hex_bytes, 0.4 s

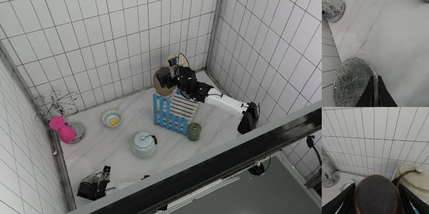R 20 914 947, -59 17 79, 80 -1 60, 92. L -298 1257 480, -20 81 56, 96 29 -7, 7. Camera 1333, 0 79 62, 100 0 0

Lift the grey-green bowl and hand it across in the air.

8028128018008008000008017F680180A7F97FFFCF
